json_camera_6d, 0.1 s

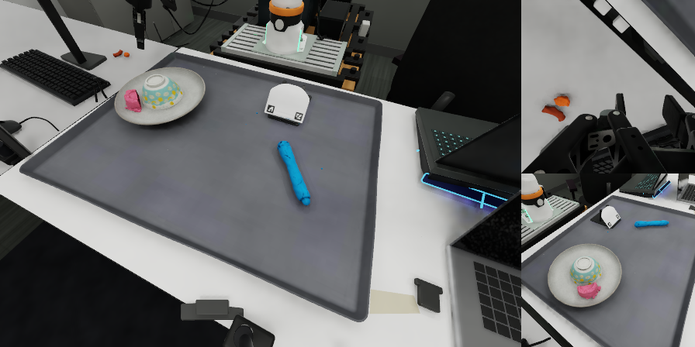R -414 -454 716, -37 58 72, 29 81 -51, 42. Camera 421, 2 -56 -83
{"arm": {"position": [-0.414, -0.454, 0.716], "rotation": [0.886, -0.022, 0.464, 0.287, 0.811, -0.509], "gripper": 0.042}}

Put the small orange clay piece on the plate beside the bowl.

{"arm": {"position": [-0.445, -0.473, 0.745], "rotation": [0.872, 0.073, 0.484, 0.227, 0.815, -0.533], "gripper": 0.042}}
